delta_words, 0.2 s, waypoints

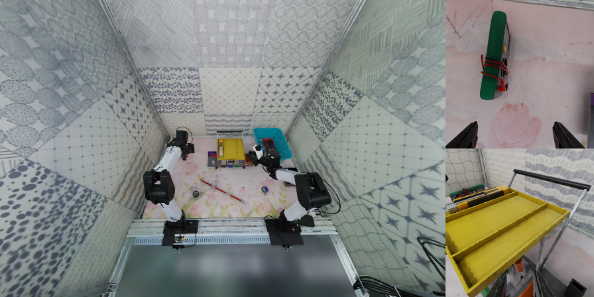R 190 719 535, -71 23 67, 68 0 73, 25. L -264 716 572, -10 82 56, 99 2 14, 74. Camera 887, 0 77 63, 100 0 0

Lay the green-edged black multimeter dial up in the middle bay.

R right 0 tipaway 0 open 1 L left 46 down 12 near 4 tipnear 4 cw 3 tipright 1 open 1
